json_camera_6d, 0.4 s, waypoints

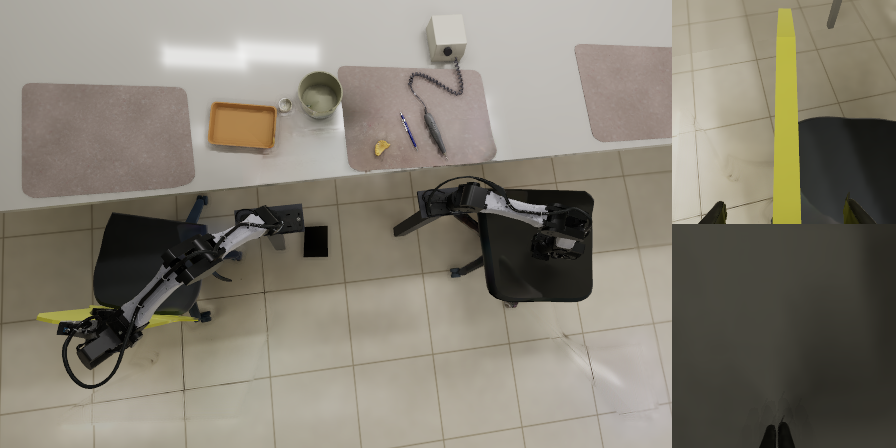R 827 105 1739, 2 18 98, -27 95 -17, 0. L -690 285 1170, -80 -2 59, 14 -98 15, 60. Camera 1379, 9 -15 -98
{"right": {"position": [0.827, 0.105, 1.739], "rotation": [0.963, 0.262, -0.068, -0.270, 0.947, -0.173], "gripper": 0.000}, "left": {"position": [-0.690, 0.285, 1.170], "rotation": [-0.578, -0.202, -0.790, 0.136, -0.979, 0.151], "gripper": 0.060}}

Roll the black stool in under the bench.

{"right": {"position": [0.817, 0.074, 1.772], "rotation": [0.979, 0.187, -0.074, -0.198, 0.964, -0.179], "gripper": 0.000}, "left": {"position": [-0.685, 0.287, 1.166], "rotation": [-0.578, -0.199, -0.791, 0.127, -0.980, 0.154], "gripper": 0.037}}
